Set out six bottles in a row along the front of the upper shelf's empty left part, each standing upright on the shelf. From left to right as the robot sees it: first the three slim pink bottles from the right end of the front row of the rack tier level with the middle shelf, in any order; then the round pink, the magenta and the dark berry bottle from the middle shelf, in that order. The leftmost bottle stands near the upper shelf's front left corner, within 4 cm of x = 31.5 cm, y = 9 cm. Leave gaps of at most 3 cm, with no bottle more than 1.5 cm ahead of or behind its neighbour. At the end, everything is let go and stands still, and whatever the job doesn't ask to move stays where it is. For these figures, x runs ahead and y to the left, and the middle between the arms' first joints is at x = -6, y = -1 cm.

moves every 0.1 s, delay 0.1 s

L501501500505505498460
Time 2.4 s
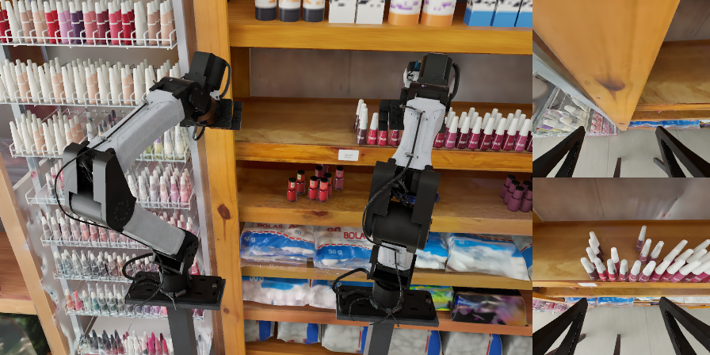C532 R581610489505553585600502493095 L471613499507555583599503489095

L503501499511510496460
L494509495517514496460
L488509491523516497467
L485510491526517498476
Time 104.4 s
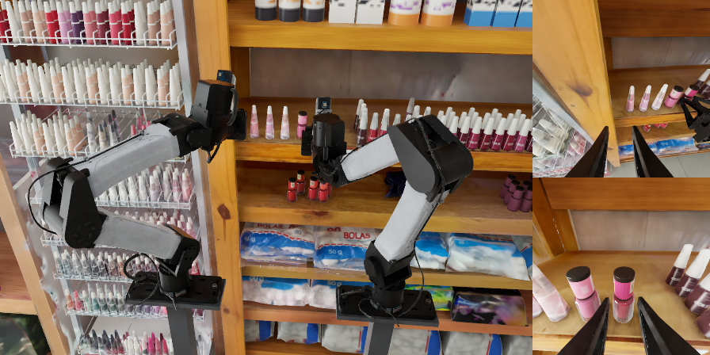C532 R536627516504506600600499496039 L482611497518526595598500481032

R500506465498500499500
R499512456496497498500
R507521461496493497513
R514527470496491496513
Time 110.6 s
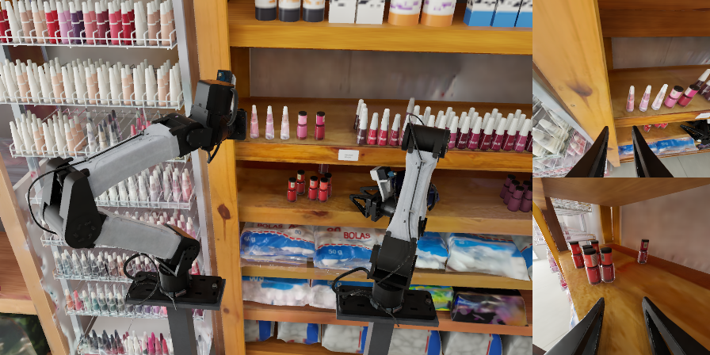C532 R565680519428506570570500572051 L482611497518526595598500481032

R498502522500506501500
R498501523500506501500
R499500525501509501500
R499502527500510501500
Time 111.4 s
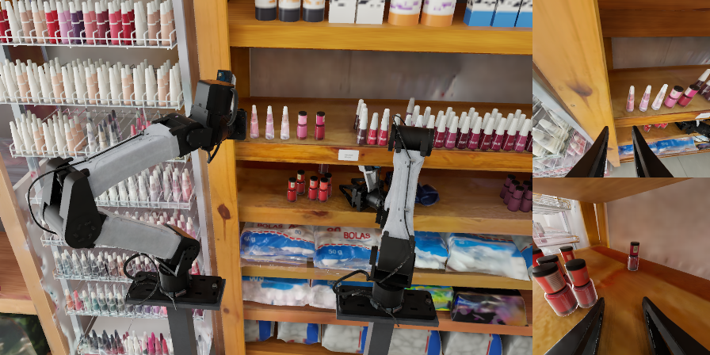C532 R560681533438507578578500562051 L482611497518526595598500481032

R506500536500517501500
R509502534499517501500
R510503531499517501500
R510505529499517502500
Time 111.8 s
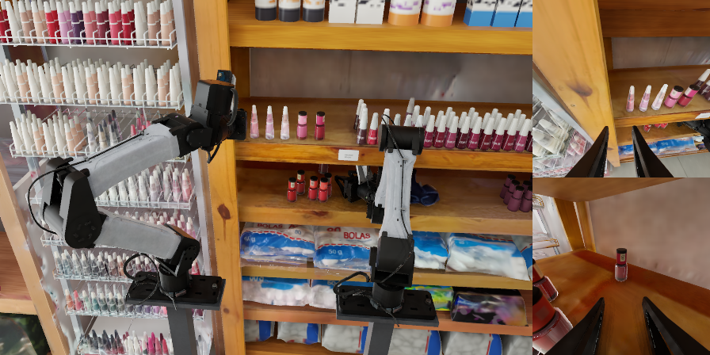C532 R559679544451506587587499549051 L482611497518526595598500481032

R509505526499517502500
R509505525499517502500
R509503523499517502500
R508502522500518501500
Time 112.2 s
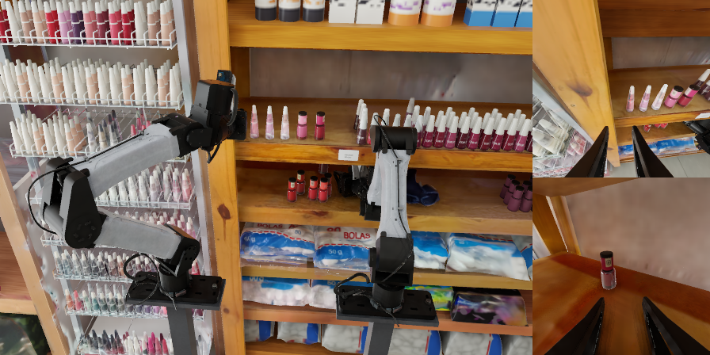C532 R560680550462507592592499538051 L482611497518526595598500481032

R506503519500518501500
R504504517500517501500
R500504514500513502519
R499503512501509502519
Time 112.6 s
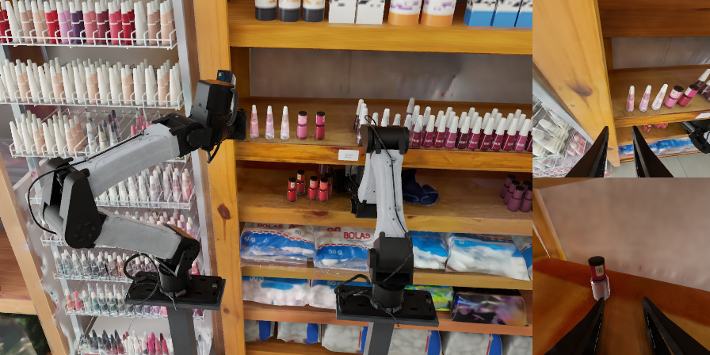C532 R558680555475507597597499525055 L482611497518526595598500481032

R500502510501506501511
R498501507501502501500
R497501505501498501500
R494501504501496501500
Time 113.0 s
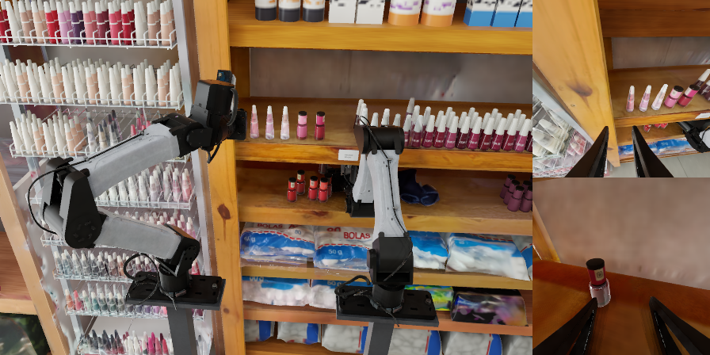C532 R557681557479508598598499521069 L482611497518526595598500481032

R492500504501494501500
R491500505501494501500
R490499506502493501500
R493499506502495501500
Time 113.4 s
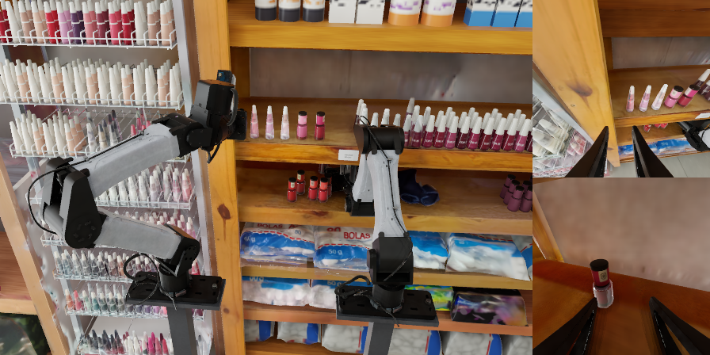C532 R556680557476508597597499524069 L482611497518526595598500481032

R495500504502496501500
R497502502
R498502502
R499501503
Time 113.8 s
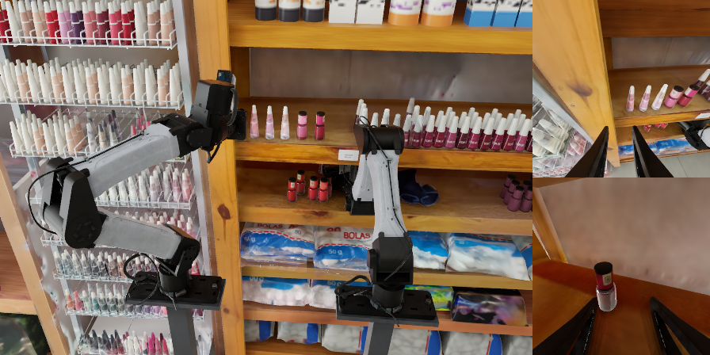C532 R554680558473507596596499527069 L482611497518526595598500481032

R499500503
R500500502
R500498501
hold
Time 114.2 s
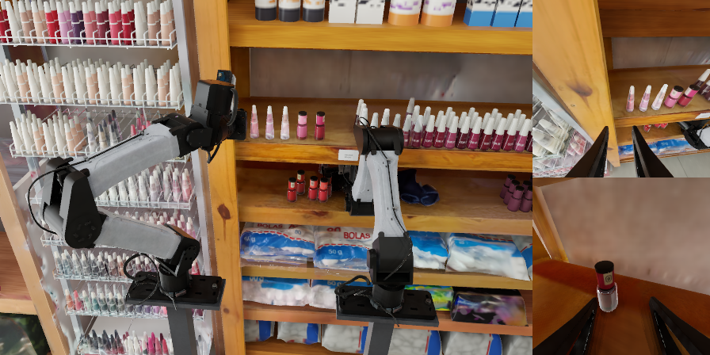C532 R554681558472507596596500528069 L482611497518526595598500481032

R501498500
hold
R501499501
R501499501
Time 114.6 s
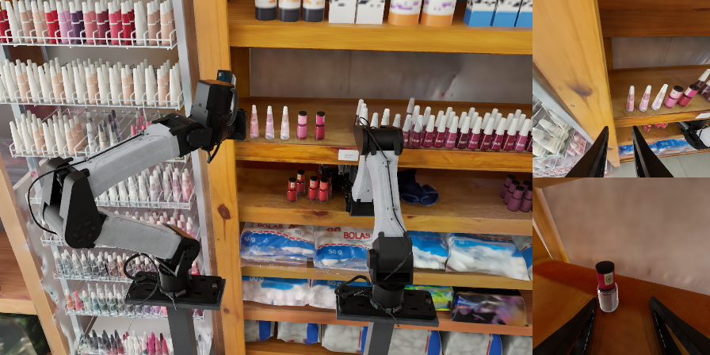C532 R554680558472506596596500528069 L482611497518526595598500481032

hold
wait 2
R499501503499502500500
R497502507498503500500
R494502510
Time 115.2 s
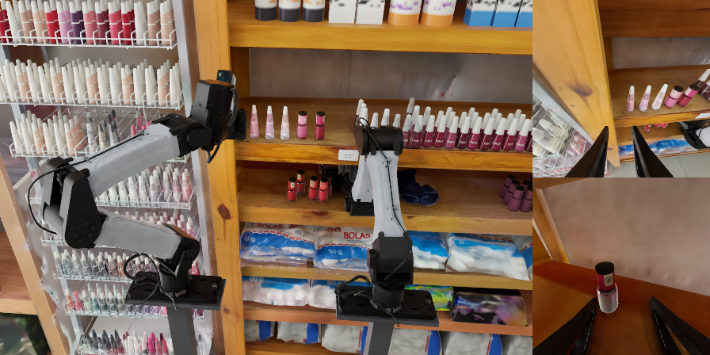C532 R554680559472505596596500528069 L482611497518526595598500481032

R490504511498501500500
R491507507
R492509503497499500500
R492509501496498500500
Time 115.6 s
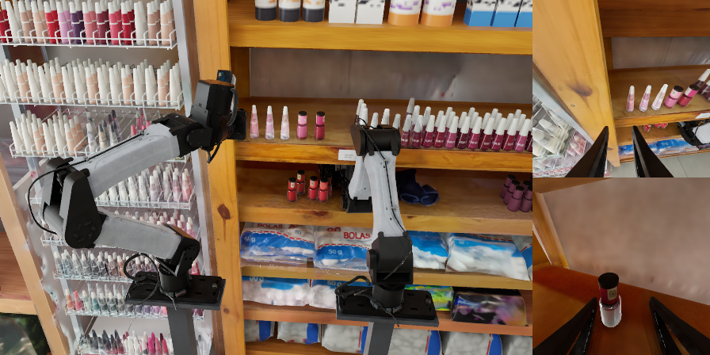C532 R551679562472504596596499529069 L482611497518526595598500481032

R490506501497496500500
R489505501497496500500
R487505499498495500500
R486505498498494500500
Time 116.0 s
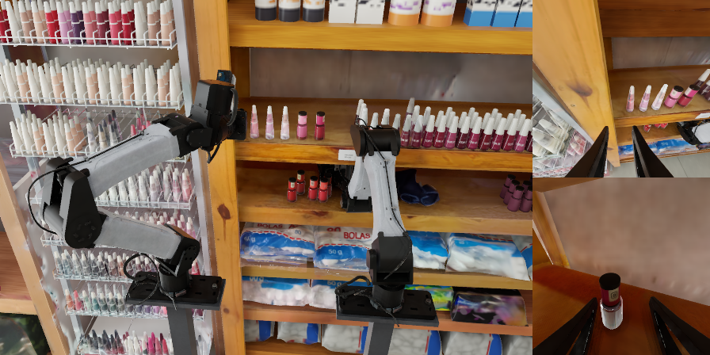C532 R550679562470504595595499530069 L482611497518526595598500481032

R487506498498495500500
R490505499498496500500
R492504499498498499500
R493504499
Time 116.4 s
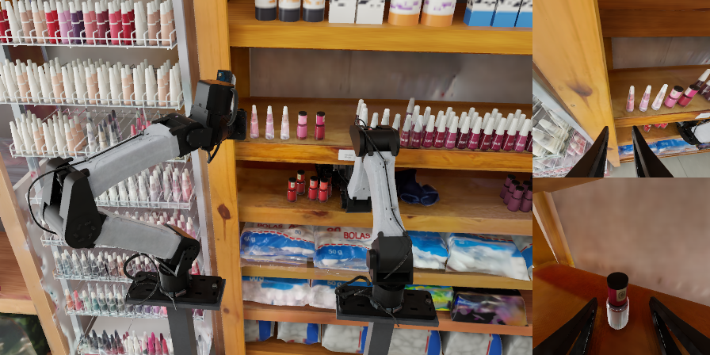C532 R549679562467504594594499533069 L482611497518526595598500481032

R494504499
R495504500
R496504500
R498503500
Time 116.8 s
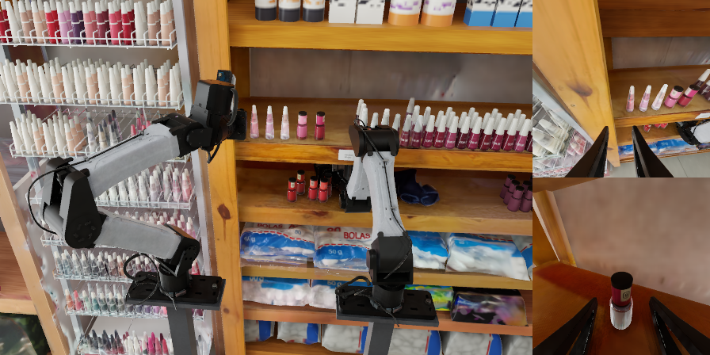C532 R548680562466505594594500534069 L482611497518526595598500481032

hold
hold
hold
hold
R500499500500500500490
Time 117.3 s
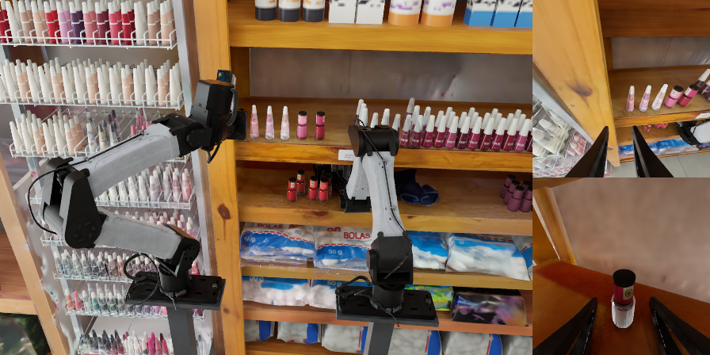C532 R547680562466506594594500534069 L482611497518526595598500481032

R500499500500500500490
R500499500500500500481
R501499500500500500481
R501499500500500500481
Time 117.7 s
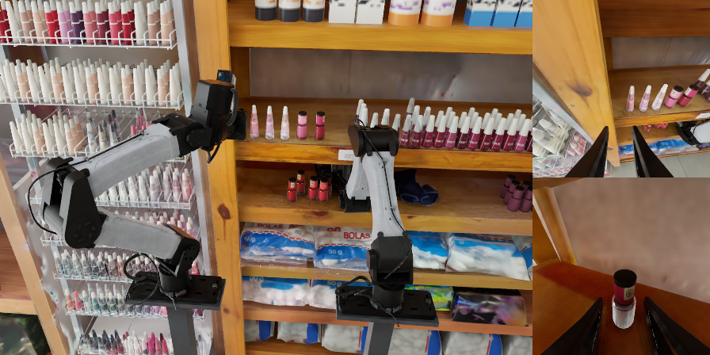C532 R547680562465506594594500535050 L482611497518526595598500481032

R501499500500500500481
R501499500500500500481
R501499500500500500481
R501499500500500500481
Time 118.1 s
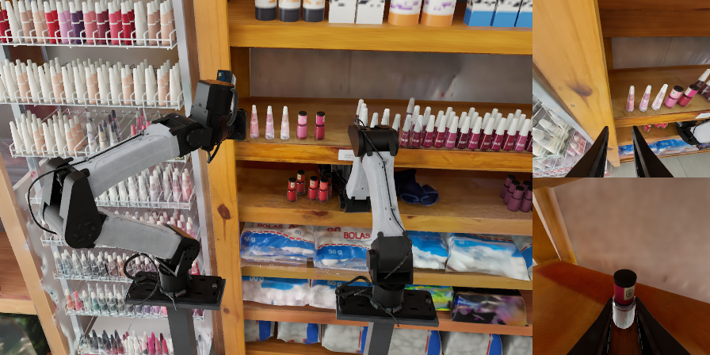C532 R547680562465506594594500535028 L482611497518526595598500481032

R501499500500501500490
R502499500500501500490
R501499500500501500490
hold
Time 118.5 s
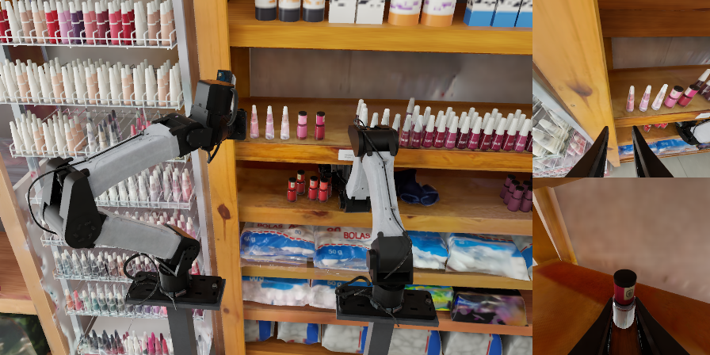C532 R547680562465506594594500535028 L482611497518526595598500481032

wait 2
R512499503500505500490
R523498505500511500490
R526497504501509500490
R523496501501504500490
R521495491502494500490
R517494482502485499490
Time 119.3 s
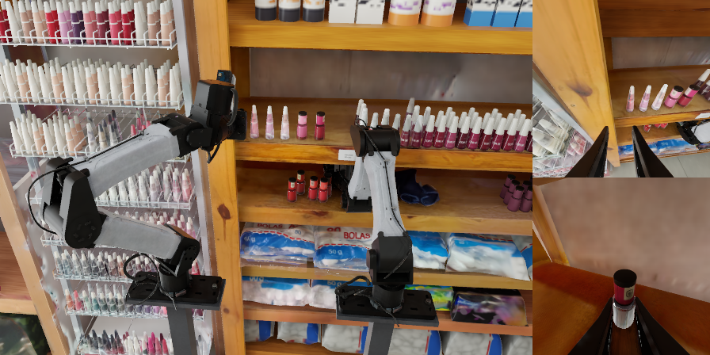C532 R553680563470506595595500530028 L482611497518526595598500481032

R511494472502482499490
R504494467503482499490
R496494464503484499490
R491494463503485499490
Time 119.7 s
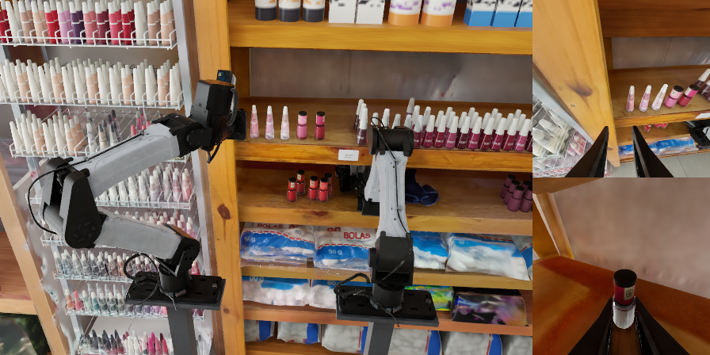C532 R560680556461506592592500539028 L482611497518526595598500481032

R490494462502485499490
R492495462502485499490
R495495462502484499490
R499495462502483499490
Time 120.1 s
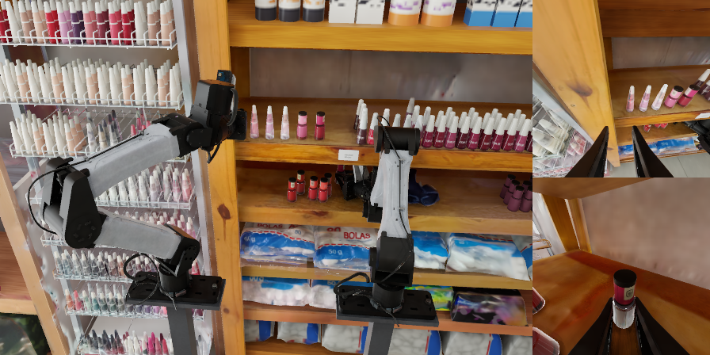C532 R558680543449506586586500551028 L482611497518526595598500481032

R501496462502483499490
R502496462501483499490
R505496464501484500490
R508496465501485500490
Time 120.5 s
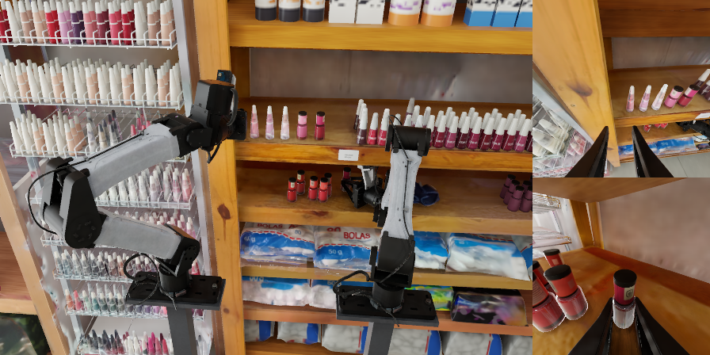C532 R561680534440507580580500560028 L482611497518526595598500481032

R511496467502487500490
R512496467502489499490
R511496468502491499490
R511496468502493499490
